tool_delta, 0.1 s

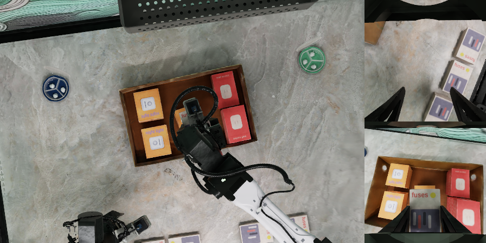R 32 1145 41, -21 82 53, 94 3 33, 56. L -142 1211 -237, 41 90 18, 53 -7 -85, 87. Camera 1273, 0 100 4, 100 0 0

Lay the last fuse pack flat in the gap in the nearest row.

R487493455503506501487 L534464494516497480501
